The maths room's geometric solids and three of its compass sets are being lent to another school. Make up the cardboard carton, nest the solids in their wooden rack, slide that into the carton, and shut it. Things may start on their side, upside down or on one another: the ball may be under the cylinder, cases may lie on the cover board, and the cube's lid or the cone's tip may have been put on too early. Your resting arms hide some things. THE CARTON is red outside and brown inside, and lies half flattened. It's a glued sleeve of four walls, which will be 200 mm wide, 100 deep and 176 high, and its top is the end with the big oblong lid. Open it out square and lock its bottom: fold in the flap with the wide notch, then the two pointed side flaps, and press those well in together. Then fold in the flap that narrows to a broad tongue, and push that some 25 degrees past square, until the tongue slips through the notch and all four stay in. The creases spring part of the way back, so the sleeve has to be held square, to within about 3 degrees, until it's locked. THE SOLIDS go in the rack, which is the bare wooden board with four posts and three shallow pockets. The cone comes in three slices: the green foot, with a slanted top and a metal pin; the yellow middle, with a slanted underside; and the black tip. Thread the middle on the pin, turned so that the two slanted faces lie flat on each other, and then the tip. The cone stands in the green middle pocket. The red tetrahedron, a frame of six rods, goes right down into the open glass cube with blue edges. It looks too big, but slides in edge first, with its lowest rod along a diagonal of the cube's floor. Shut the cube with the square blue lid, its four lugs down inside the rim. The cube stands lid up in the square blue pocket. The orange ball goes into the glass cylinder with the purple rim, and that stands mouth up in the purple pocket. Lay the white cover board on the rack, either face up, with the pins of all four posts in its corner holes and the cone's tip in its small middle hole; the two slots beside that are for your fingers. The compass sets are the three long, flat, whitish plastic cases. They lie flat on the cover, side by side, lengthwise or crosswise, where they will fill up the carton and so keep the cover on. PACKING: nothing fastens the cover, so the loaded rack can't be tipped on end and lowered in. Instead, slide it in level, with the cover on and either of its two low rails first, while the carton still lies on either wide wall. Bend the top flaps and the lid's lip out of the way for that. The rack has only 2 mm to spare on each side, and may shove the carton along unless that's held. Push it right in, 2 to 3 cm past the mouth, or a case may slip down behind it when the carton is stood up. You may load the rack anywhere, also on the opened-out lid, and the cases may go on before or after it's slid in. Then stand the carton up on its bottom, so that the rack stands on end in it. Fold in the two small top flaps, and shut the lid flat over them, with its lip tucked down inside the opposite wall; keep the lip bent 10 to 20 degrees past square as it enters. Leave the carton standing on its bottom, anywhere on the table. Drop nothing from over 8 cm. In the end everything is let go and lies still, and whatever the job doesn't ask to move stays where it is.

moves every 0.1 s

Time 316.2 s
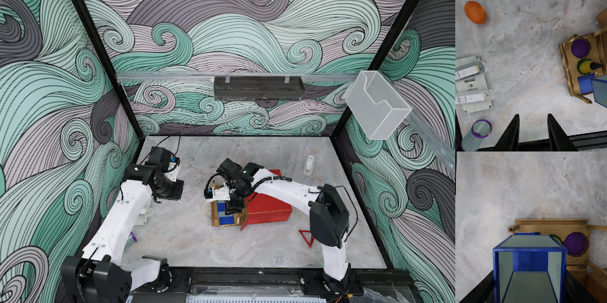C550 R498693342463593499491498600064 L452675346505594533599500485034

R501496501
R501497501
hold
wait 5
R503506499499500499490
R505511497498499499490
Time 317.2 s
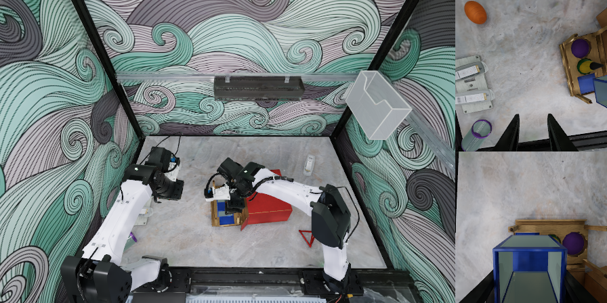C550 R498693342463593499491497600064 L452675346505594533599500485034

R505520497496499497490
R503524497495499496490
R500528499495499496490
R500538499493499494490
R500542499493499492490
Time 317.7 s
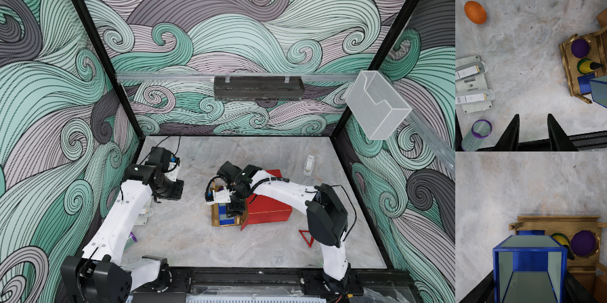C550 R499699340467594496491502600064 L452675346505594533599500485034

R500541499493499492490
R499528499495499495490
R499516501497499498490
R498508501
R497507501
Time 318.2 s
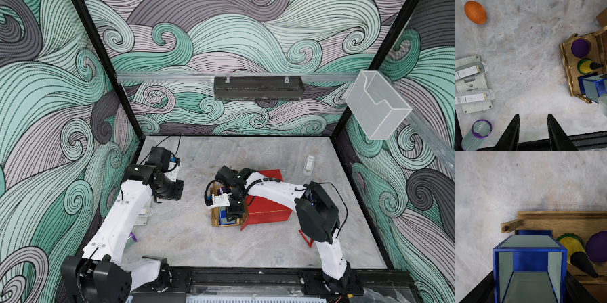C550 R500706340471595492491506599064 L452675346505594533599500485034

R497507501
R497507501
R498507501
R499506500
R500504500
hold
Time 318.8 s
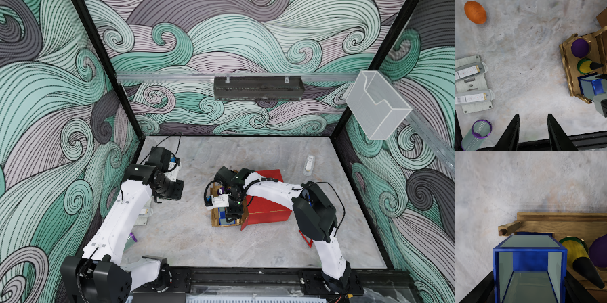C550 R499708340472595490490507599064 L452675346505594533599500485034

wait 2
R501502502500501499490
R501504503
R501505503
R501505502
R501503502
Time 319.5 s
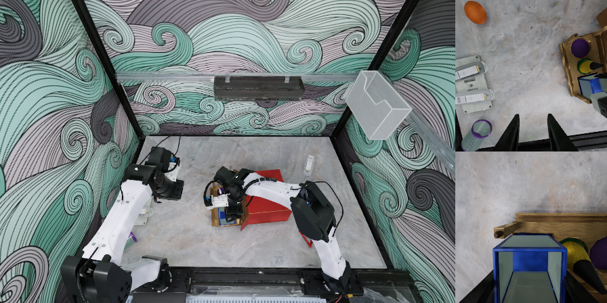C550 R499709340472595490490508599064 L452675346505594533599500485034

R500502502
R501502501
R501502501
hold
hold
hold
R502501501
R502501500
R502501500
R502501500
R502501500
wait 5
R500501500
R499501501501500500490
R498501502
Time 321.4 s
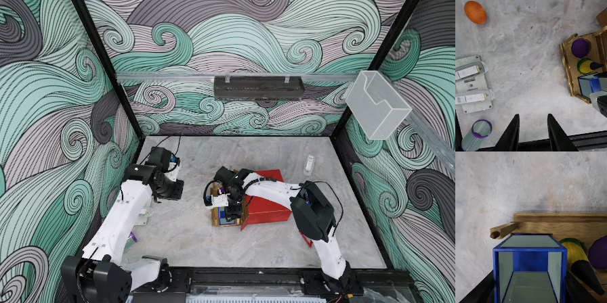C550 R499709341472596491491507599064 L452675346505594533599500485034

R497501502
R497501501
R497502502
R497502501
R496503501
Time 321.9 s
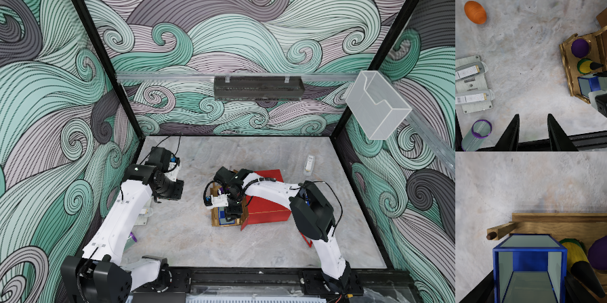C550 R499710341472596491491506599064 L452675346505594533599500485034

R497504501
R498505500
R498504500
R498503500
R498502500
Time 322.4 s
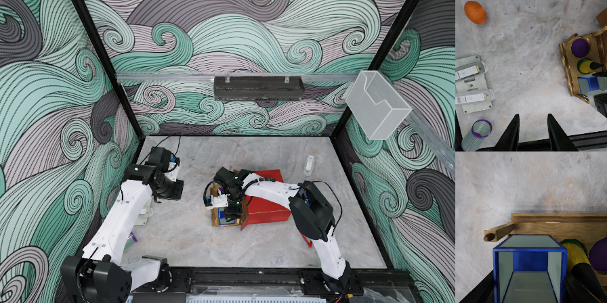C550 R499710342472596491491506599064 L452675346505594533599500485034

R498502500
R498502500
R498502500
R498502500
R498501500
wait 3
R499501501500500500514
R499501501500500500514
R499501500500500500511
R501498499
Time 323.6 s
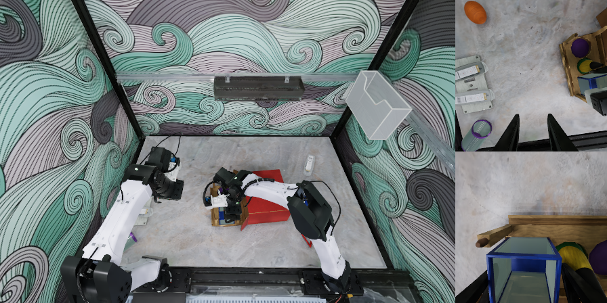C550 R498712342472596492491506599077 L452675346505594533599500485034

R502497498
R502497499
R502497498
R502497498
R501484499501500502500
R500470500503500504500
R498454501506500507500
R496441502508500511500
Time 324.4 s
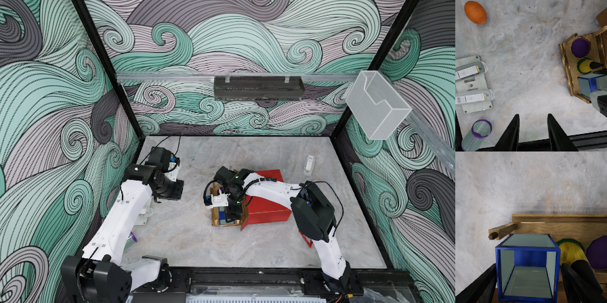C550 R499707342470595493491504599077 L452675346505594533599500485034

R503438503507506510500
R512443504503511507500
R531452503495523501500
R548458505489533497500
R559468504486540495460
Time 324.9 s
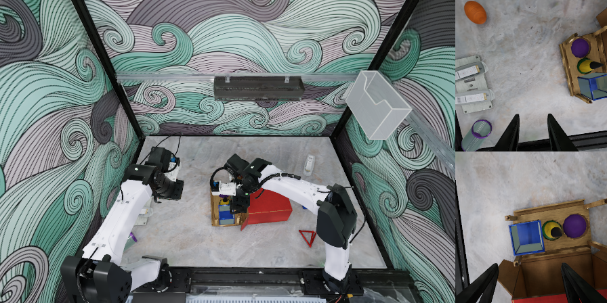C550 R507689344465594499513506599068 L452675346505594533599500485034

R562475501484543495460
R563486496483544494473
R563496492481545494494
R561500490481545494500
R560499489482545495500
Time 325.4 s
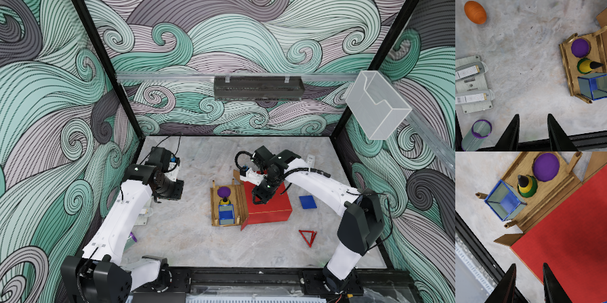C550 R531685345471596498564521574032 L452675346505594533599500485034

R557497488483545496500
R556496486483545497500
R554497484482545497500
R552497482482544497500
R551498480481544498500
